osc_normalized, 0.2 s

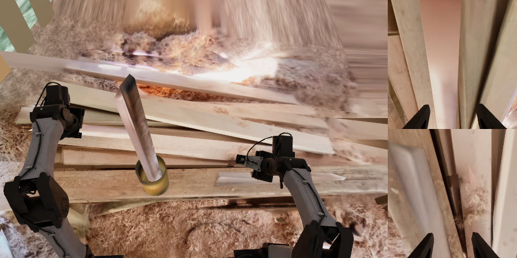R 325 -290 100, 36 20 -91, 92 -25 31, 50. L 482 378 154, 40 8 -91, 92 -10 39, 60. Camera 8 5 979, 48 -7 -88, -4 -100 6

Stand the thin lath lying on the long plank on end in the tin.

[0.001, -0.098, -0.025, -0.074, 0.033, 0.035, -0.07, 0.002, 0.000, 0.001, 0.000, 0.000, 0.000, -0.29]
